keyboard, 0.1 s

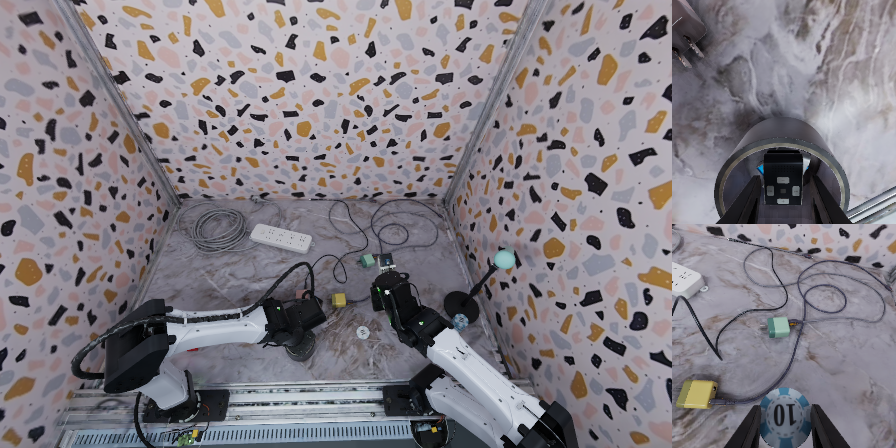R 154 719 404, -4 58 82, 98 -13 14, 38. L -80 837 282, 14 97 19, 83 -1 -55, 38. Camera 887, 2 76 65, 100 -3 0

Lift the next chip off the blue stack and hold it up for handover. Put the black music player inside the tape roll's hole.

R> x4 L> r2 x1
